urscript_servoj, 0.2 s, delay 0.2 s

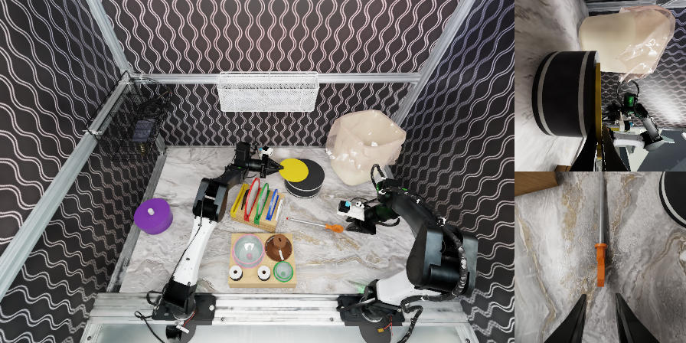R joints -11 87 55 -57 -29 -88, 263 -278 75, 12 46 -88, 97 -25 0, 32. L joints -17 159 124 22 77 -77, 529 -36 87, -9 -99 -7, -1 -7 100, 5. Camera -130 56 870, 63 1 -77, 1 -100 -1
servoj([-0.1994, 1.5250, 0.9684, -0.9945, -0.4990, -1.5332]) # right
rq_move(165) # right
servoj([-0.3000, 2.7747, 2.1574, 0.3799, 1.3453, -1.3405]) # left
rq_move(242) # left

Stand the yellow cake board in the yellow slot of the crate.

servoj([-0.1994, 1.5250, 0.9684, -0.9945, -0.4999, -1.5332]) # right
rq_move(162) # right
servoj([-0.2994, 2.6775, 2.0901, 0.4112, 1.3544, -1.3636]) # left
rq_move(255) # left
